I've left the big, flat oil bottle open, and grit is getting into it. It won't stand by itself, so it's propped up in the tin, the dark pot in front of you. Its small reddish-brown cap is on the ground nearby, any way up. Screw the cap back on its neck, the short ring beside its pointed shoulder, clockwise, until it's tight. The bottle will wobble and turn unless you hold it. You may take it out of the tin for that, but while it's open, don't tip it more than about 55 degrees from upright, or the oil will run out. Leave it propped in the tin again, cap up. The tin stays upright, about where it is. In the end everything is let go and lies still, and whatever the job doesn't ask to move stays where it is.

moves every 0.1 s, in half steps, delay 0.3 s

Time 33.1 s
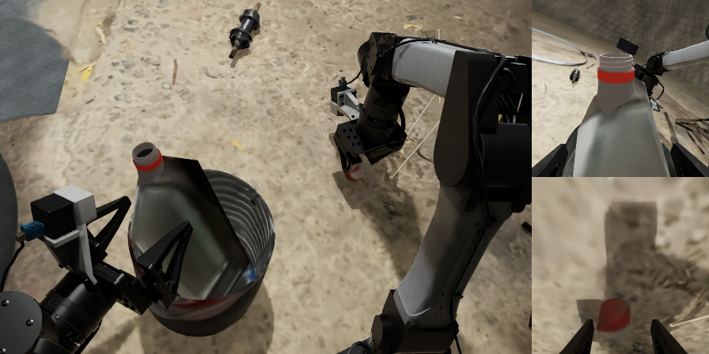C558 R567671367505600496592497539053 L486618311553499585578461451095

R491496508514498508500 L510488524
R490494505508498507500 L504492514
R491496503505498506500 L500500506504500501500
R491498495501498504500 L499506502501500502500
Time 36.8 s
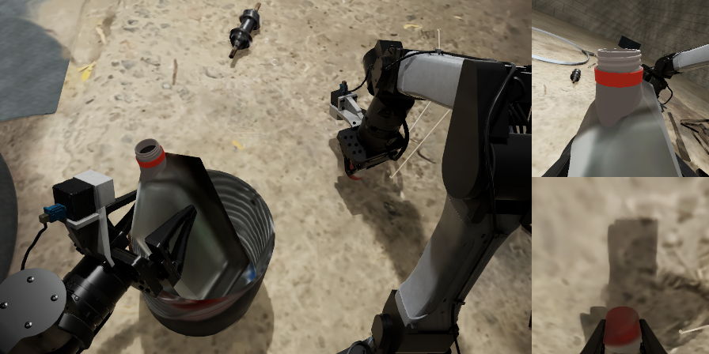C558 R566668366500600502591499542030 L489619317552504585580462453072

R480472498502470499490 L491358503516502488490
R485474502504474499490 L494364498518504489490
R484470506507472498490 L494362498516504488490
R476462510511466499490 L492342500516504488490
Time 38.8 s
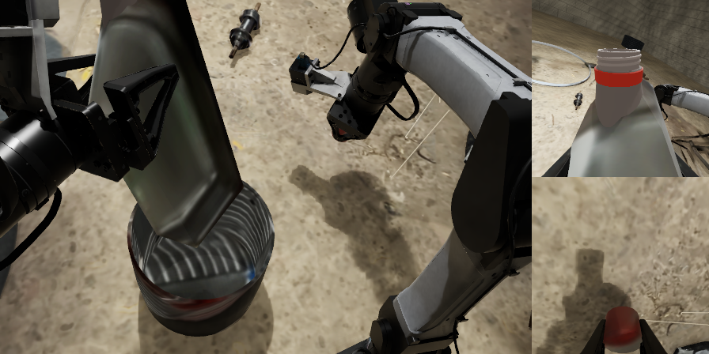C558 R552647368497599516547488587030 L484572324551508586582464455072

R464438494519446493490 L510408565562506524490
R467442492517446492490 L510390564570508525490
R465442490517446492490 L512382560574510524490
R465442490517444491490 L511382555575510522490
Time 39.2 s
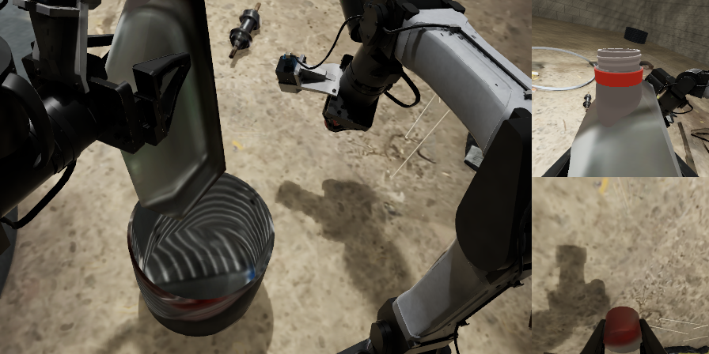C558 R547639367494598521525481595030 L485579335551514585586480452072

R468446488517448492490 L508406542570510518490
R472450488517454492490 L507428531564508515490
R478458489514460494490 L505438520560508509490
R478460489514462494490 L506454516556508508490
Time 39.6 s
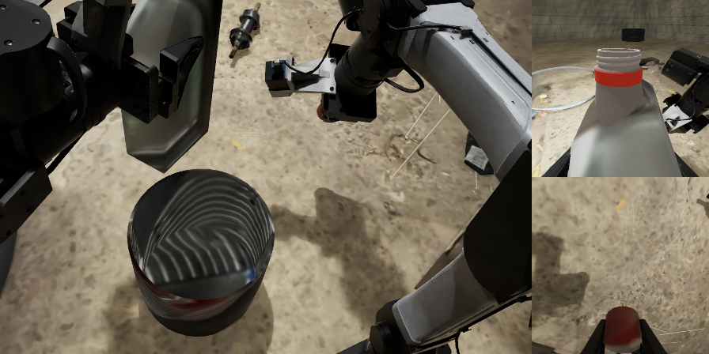C558 R541630364490596527495472596030 L488583349553509584584506447072

R478460491514464494490 L504470516552506507490
R476458491514464494490 L503482520550506506490
R483468495512474495490 L499460510545504503490
R481466494512474495490 L499460510545504503490
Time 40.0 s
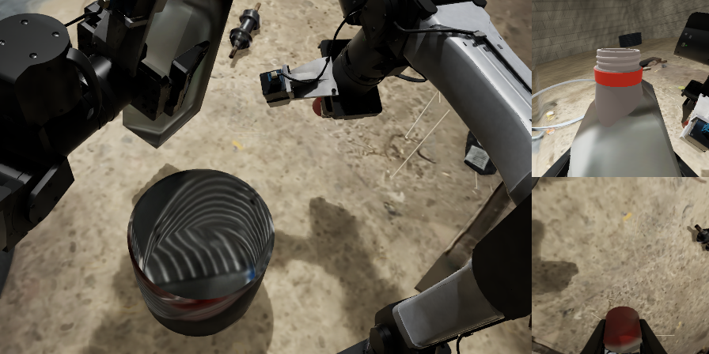C558 R538624361488595530476468592030 L490591355555504583581520445072

R477464493514474496490 L499456512549504502490
R471458492516468496490 L501464517553506503490
R479464494513476498490 L499458512546504501490
R472460496515478498490 L499468512543504504490
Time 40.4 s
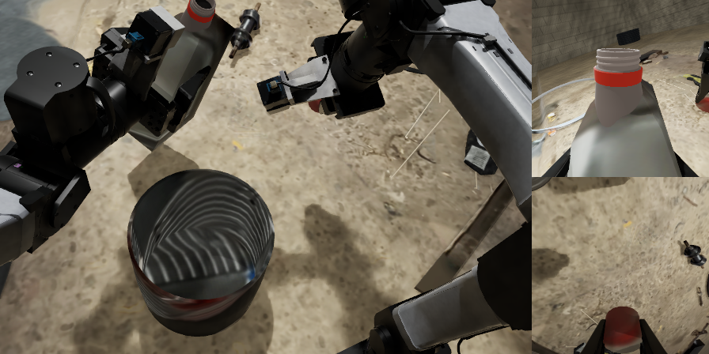C558 R535621360486594532464465586030 L490602358556504583579528445072

R461458499515476498490 L500468515544504505490
R449450497517472499490 L503472520550504506490
R462460501513480500490 L500458515545504503490
R460462503513482500490 L501458517545504503490
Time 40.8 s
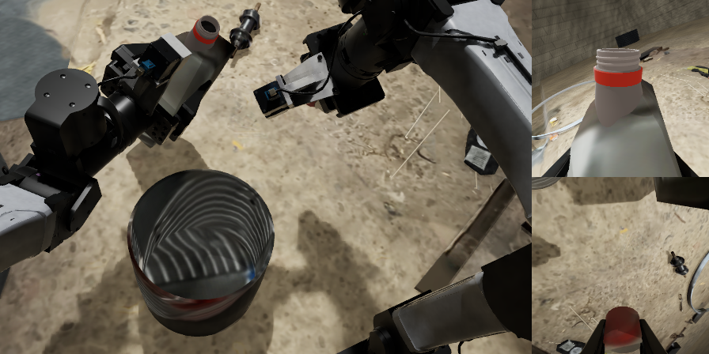C558 R531615358483592535451461578030 L491613363557501582576537446072

R453462503513480500490 L501450519549504504490
R438456505515476500490 L503450526555504504490
R452470507511482499490 L502434521549504502490
R450468508511482499490 L496432513540502499490
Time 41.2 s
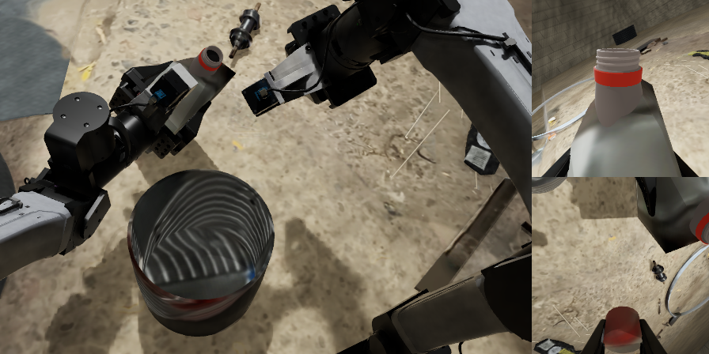C558 R525608357478589539443456569030 L491626365558503581573543446072

R446466507511480499490 L490430507532500497490
R438460507513478500490 L488428507528500496490
R454472507511484499490 L488428507526498495490
R463480506509486498490 L488428507524498495490
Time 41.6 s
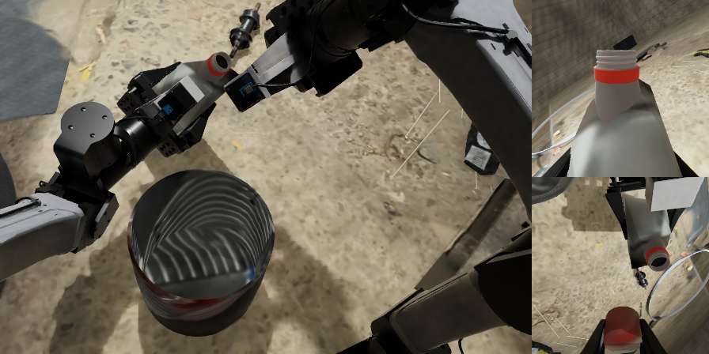C558 R516600356472586542435451558030 L493628367561495579570551449072

R465484506507488498490 L492428506524498495490
R462482508508488500490 L498434501523500494490
R464484508506490500490 L504446495518502495490
R471488508506492500490 L506468493511502497490
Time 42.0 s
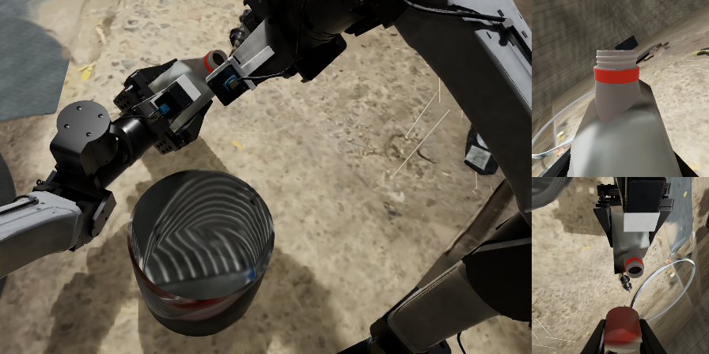C558 R510595355468584543431448550030 L491625369560493580570553452072

R472488510506492500490 L506486493
R474492509504494499490 L506494495
R474492509504494499490 L505496497
R474492509504494499490 L503498497
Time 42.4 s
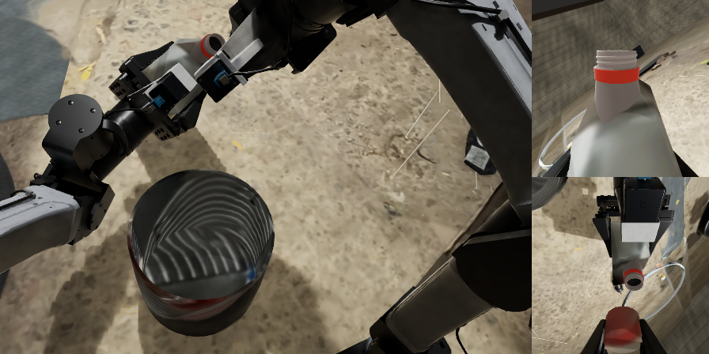C558 R506592355465583544428446544030 L491619369560485579571555457072

R478496510504494499490
R483498509
R485502510
R485502510
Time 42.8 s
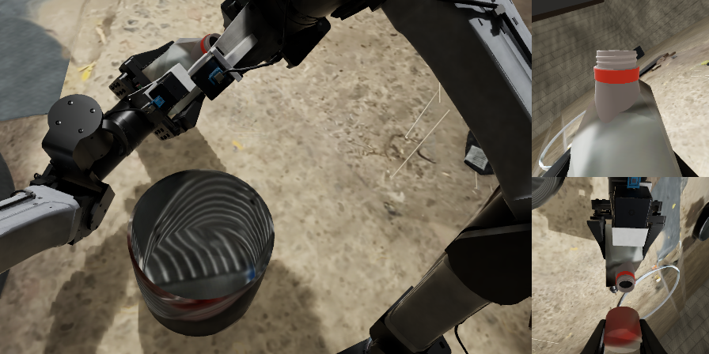C558 R504591355464582544427446542030 L491619369560485579571555457072

R486502511
R486502511
R489502509
R491498508
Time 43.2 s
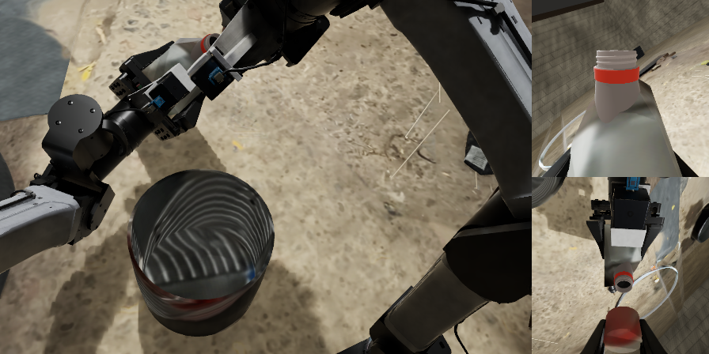C558 R504590355464582544426446540030 L491619369560485579571555457072

R494494507
R494494507
R496496505
hold
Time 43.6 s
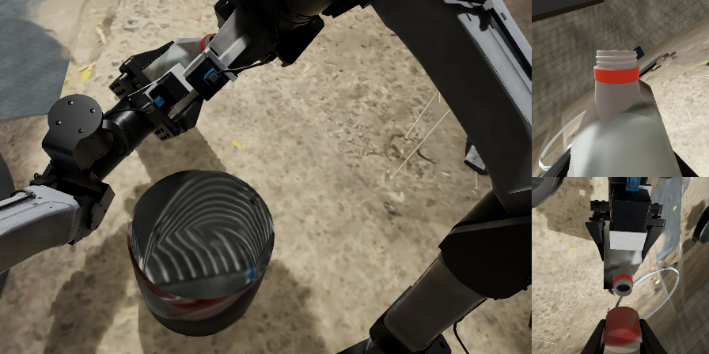C558 R503591356465583544426447540030 L491619369560485579571555457072

hold
hold
hold
R497516510489510509490
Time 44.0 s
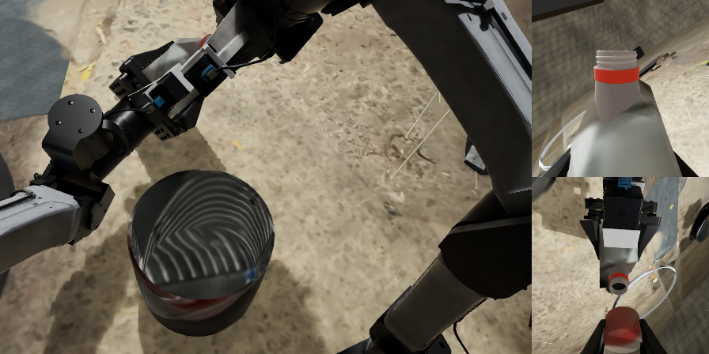C558 R502590356464582545426445540030 L491619369560485579571555457072

R495530517480520517490
R494542527472530525490
R493554529464536529490
R490554528464540531490
R483550524465540534490
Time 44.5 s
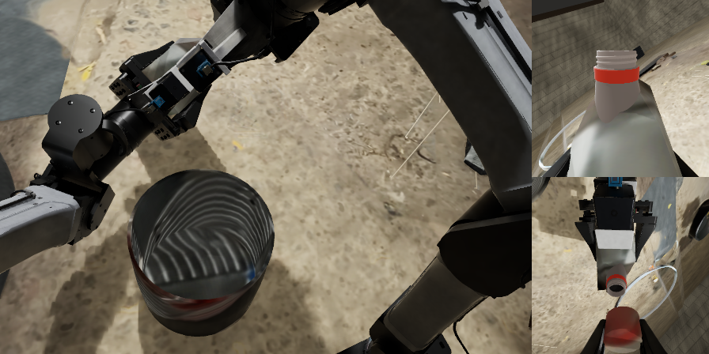C558 R501592358462582544430444544030 L491619369560485579571555457072

R477544522473536529490
R477540522478530525490
R480534519483524522490
R485532516490516514490
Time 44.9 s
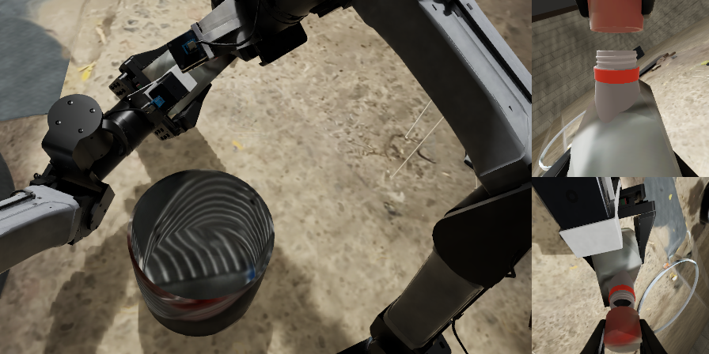C558 R500600363460583538448445565030 L491619369560485579571555457072

R487528515493510510490 L502494499
R490526512494506507490 L505486497
R491526510494504505490 L507482496507502498490
R496518505496502501490 L510480495507504498490
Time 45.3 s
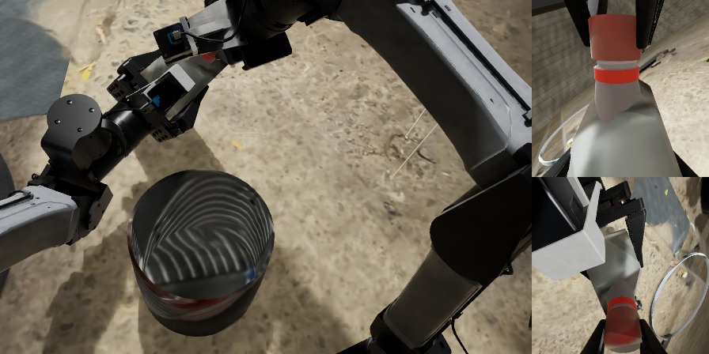C558 R498604364458582538456445571030 L490621370559488580571554456072

R500510500496500499490 L510480493507504498490
R500512500 L510480493507504498490
R502512501 L510480493507504498490
R502512501 L510482495507504498490
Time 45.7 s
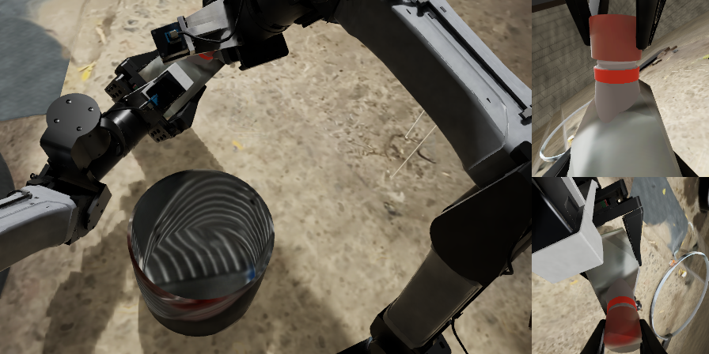C558 R497604365457582538458444572030 L489622370558489581572554456072

R504512501 L510482495507504498490
R504512501 L510482495507504498490
R504512501 L508482494507504498490
R502512501 L508482494507504498490
R500510500 L508482494507504498490
R501510498477536516490 L508482494507504498490
R500510500459572534490 L508484494507504498490
R498512499442604548490 L507484496507504498490
R498512499436620556490 L506484495507502498490
R498512501430628561490 L506482495507502498490
R498512501429632563490 L505484497507502498490
R498512501428636562490 L503484497507502498490
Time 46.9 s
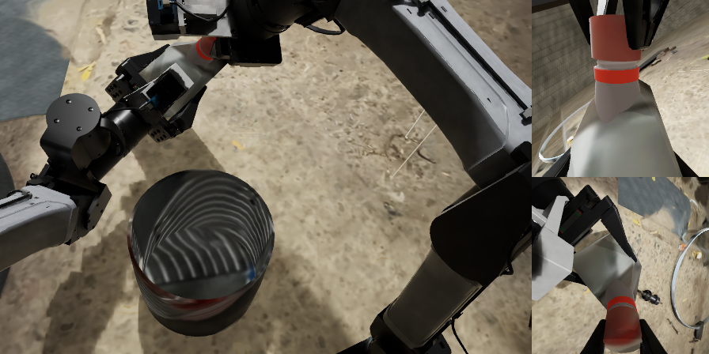C558 R497604365457582539490453588030 L490622370559488580571554456072

R498512501427636564490 L503484497507502498490
R497512503429636563490 L501484498
R496512505429636563490 L498488501
R494512505429636563490 L498488501
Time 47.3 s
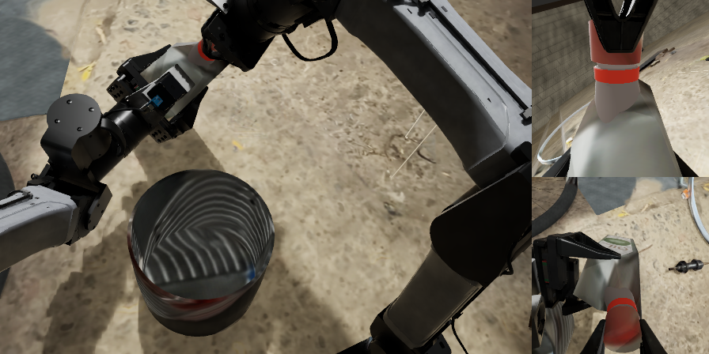C558 R498604366458582539554488583030 L490622370559488580571554455072

R496512507429636565490 L498488501
R495512509429638565490 L495488503
R493512510429640565490 L494488505504496499490
R493512508429640565490 L494488505504496499490
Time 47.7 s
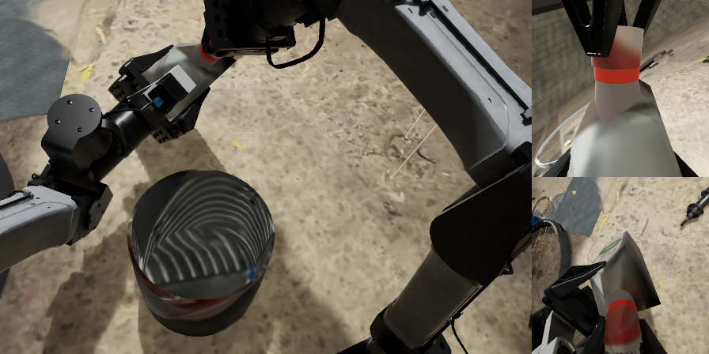C558 R499605365460583539590529532030 L491621369561488579570554454072

R493512510429640565490 L494490505504494499490
R493514510429642565490 L494490505504494499490
R493514510429642565490 L494492505504494499490
R500500500500500500490 L492490506506492500490
